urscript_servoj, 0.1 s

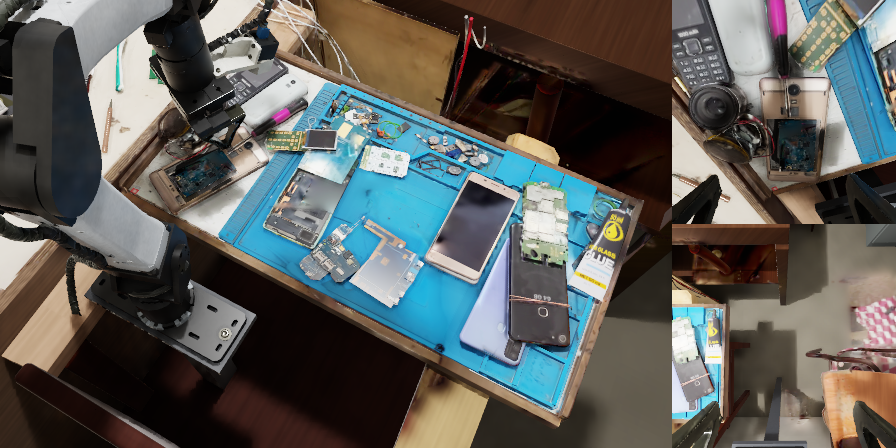R joints -13 76 98 -84 -6 -11, 271 -352 308, 49 0 -87, 0 -100 0, 93. L joints 18 79 57 -64 0 45, 221 381 96, 6 2 -100, -45 -89 -5, 92. Camera -122 -2 709, 41 23 -88, 48 -88 0
servoj([-0.2198, 1.3216, 1.7101, -1.4605, -0.1036, -0.1894]) # right
rq_move(0) # right
servoj([0.3102, 1.3773, 0.9880, -1.1231, -0.0023, 0.7817]) # left
rq_move(3) # left

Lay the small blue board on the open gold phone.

servoj([0.3104, 1.3721, 1.1108, -1.3142, 0.0025, 0.7818]) # left
rq_move(1) # left
